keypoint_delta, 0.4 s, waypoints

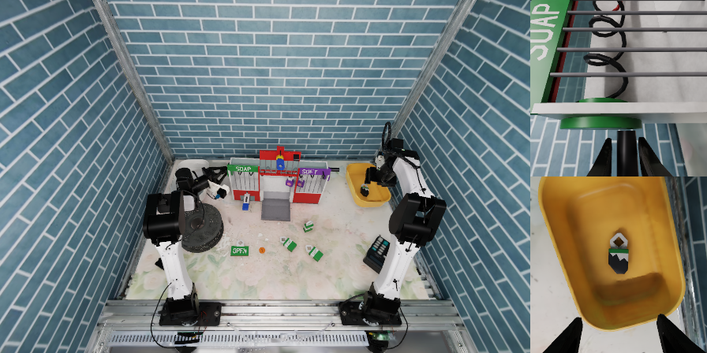R 486 755 601, 8 95 29, 98 -2 -22, 68. L -170 729 643, 79 2 61, 0 100 -3, 25. Camera 893, 1 77 64, 100 -1 0

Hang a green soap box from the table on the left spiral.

R404520382468505452477503529 L500500500500495500500504500
